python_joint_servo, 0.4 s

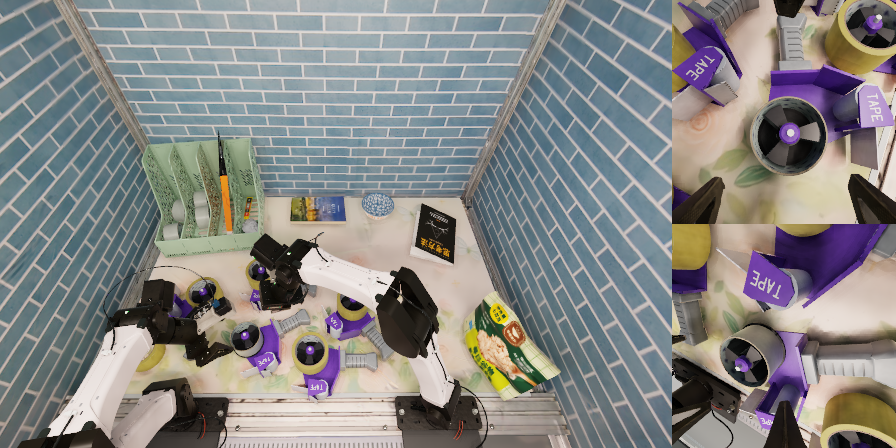R joints 56 118 102 -58 -16 42, 219 104 119, -9 38 -92, 26 -89 -39, 0. L joints 8 53 32 -59 38 67, 162 223 98, 23 -58 -78, -89 -45 7, 90. Camera -124 -48 880, 64 -1 -77, -1 -100 1
right.servo_j([0.977, 2.064, 1.780, -1.014, -0.278, 0.732])
right.gripper.move(0.000)
left.servo_j([0.146, 0.921, 0.562, -1.027, 0.659, 1.161])
left.gripper.move(0.090)

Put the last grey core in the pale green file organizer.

right.servo_j([0.991, 2.106, 1.803, -1.090, -0.261, 0.744])
left.servo_j([0.186, 0.948, 0.548, -1.028, 0.775, 1.354])
left.gripper.move(0.091)
